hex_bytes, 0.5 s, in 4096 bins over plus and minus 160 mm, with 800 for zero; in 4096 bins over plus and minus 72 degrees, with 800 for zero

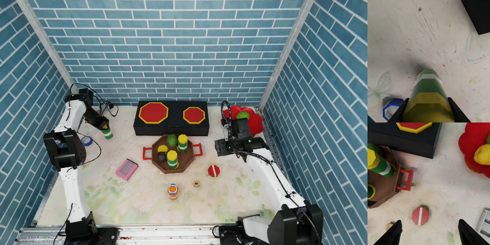R 188 698 448, -15 82 55, 97 1 26, 71. L -421 783 618, 14 97 21, 84 -1 -54, 46. Camera 890, 1 77 64, 100 -1 0

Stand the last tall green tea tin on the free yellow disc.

80080080080080080036586D88F5C48137DB7CFA2C
